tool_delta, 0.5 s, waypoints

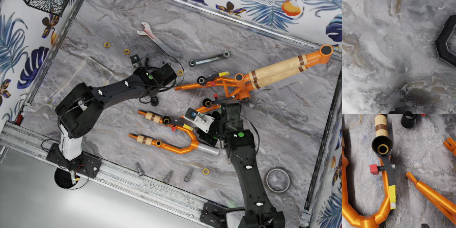R 101 1047 230, -49 81 33, 47 -8 88, 33. L -105 1146 418, -21 88 43, 91 2 41, 10. Camera 1181, 0 97 25, 100 0 0

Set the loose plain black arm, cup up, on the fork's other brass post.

R535533466486548494499 L520518431478473479490
